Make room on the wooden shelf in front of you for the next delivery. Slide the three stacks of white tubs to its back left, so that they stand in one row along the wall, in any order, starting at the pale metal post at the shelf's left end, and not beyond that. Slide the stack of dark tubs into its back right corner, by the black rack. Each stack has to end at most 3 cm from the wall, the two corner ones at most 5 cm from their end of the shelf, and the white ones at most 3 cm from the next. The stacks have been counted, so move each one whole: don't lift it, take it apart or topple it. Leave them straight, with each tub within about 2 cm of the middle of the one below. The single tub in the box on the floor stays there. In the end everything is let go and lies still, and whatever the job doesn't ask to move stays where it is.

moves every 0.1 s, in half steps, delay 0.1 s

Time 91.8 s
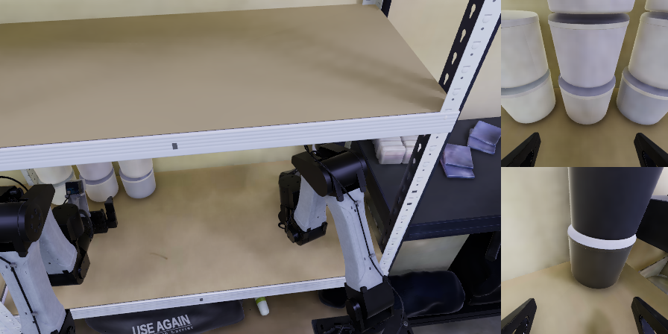C544 R541712455539514591592493462094 L395705425488525596599501512094

R522472480509518507500
R523472484509518507500
R527474490509518507500
R529474494509518507500
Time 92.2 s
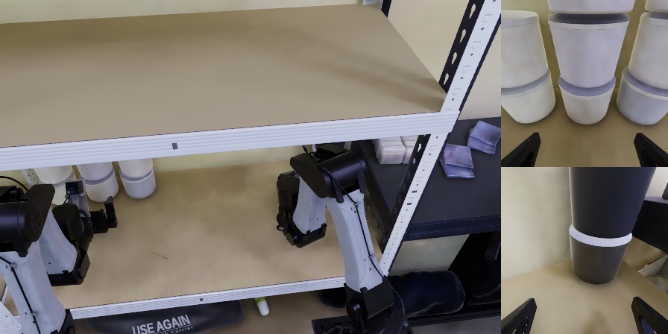C544 R540711453539514591592494462094 L395705425488525596599501512094

R529476494510518505500
R529476494510518505500
R529476494510518505500
R524480496508516505500
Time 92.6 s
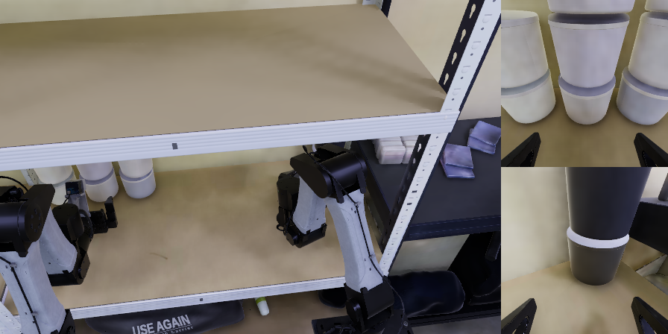C544 R541710453541513590591495459094 L395705425488525596599501512094

R520486496506512504500
R512494497502508502500
R506500498
R504502500
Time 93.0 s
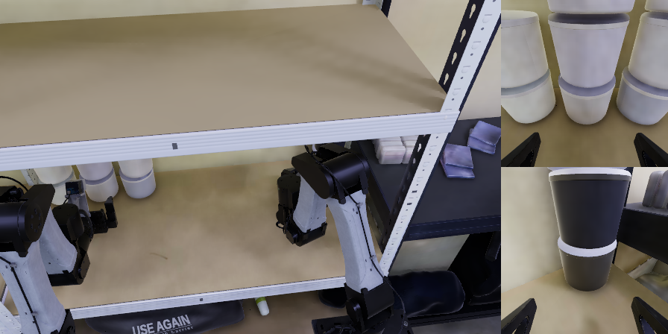C544 R543708452545511588589499454094 L395705425488525596599501512094

hold
R500504502
R500504502
R500504502
R500504502
R500504502
hold
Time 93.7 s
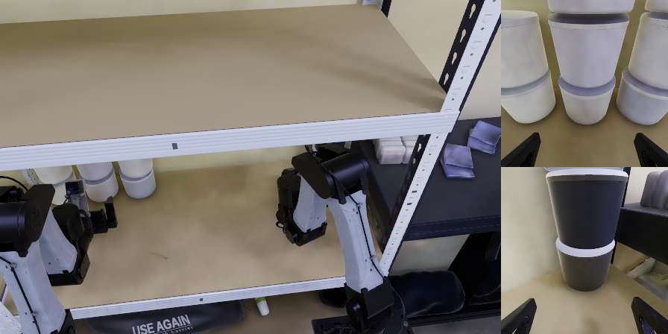C544 R543708452546511588589499454094 L395705425488525596599501512094

hold
hold
hold
hold
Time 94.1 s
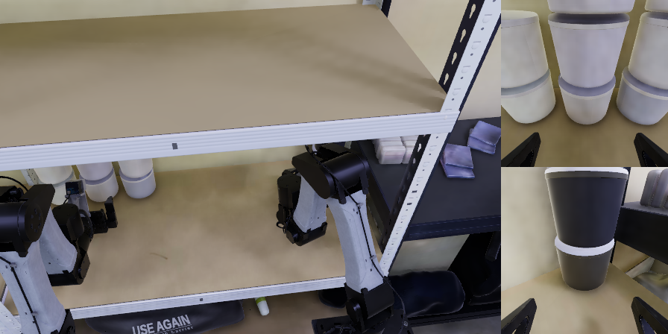C544 R543708452546511588589498454094 L395705425488525596599501512094

hold
hold
hold
hold
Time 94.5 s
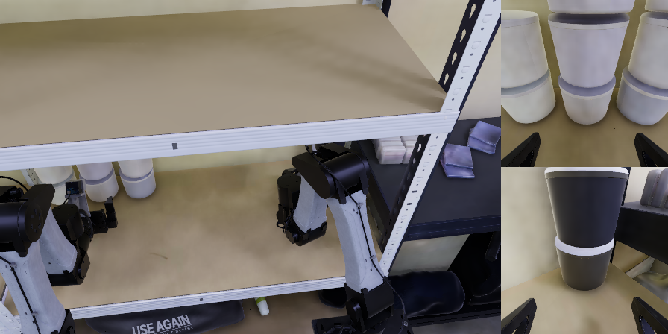C544 R544708452546511588589498454094 L395705425488525596599501512094

hold
hold
hold
hold
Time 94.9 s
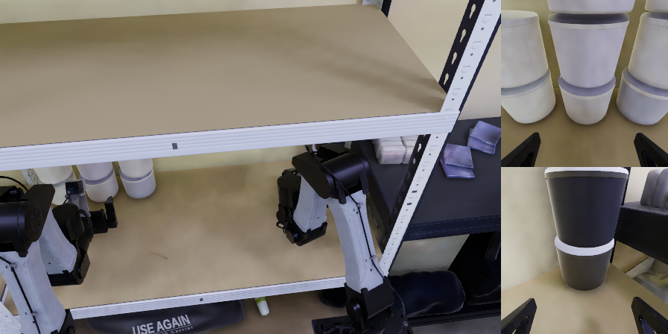C544 R544708452546511588589498454094 L395705425488524596599501512094

hold
hold
hold
hold
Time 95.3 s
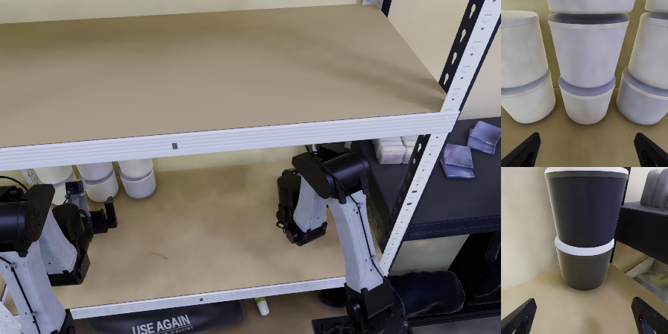C544 R544708452546511588589498454094 L395705425488524596599501512094

done
